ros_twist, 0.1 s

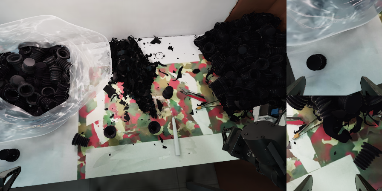R 204 -247 63, 52 -10 -85, -38 -92 -12, 64. L 175 384 73, 56 -17 -81, -27 -96 2, 80. Camera 148 48 541, 39 -7 -92, -9 -100 4

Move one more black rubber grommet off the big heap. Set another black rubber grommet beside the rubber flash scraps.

right_twist: {linear: {x: -0.011, y: -0.072, z: -0.005}, angular: {x: 0.02, y: 0.27, z: -0.63}}
right_gripper: {position: 0.064}
left_twist: {linear: {x: 0.015, y: 0.071, z: -0.007}, angular: {x: -0.22, y: -0.46, z: -0.01}}
left_gripper: {position: 0.080}
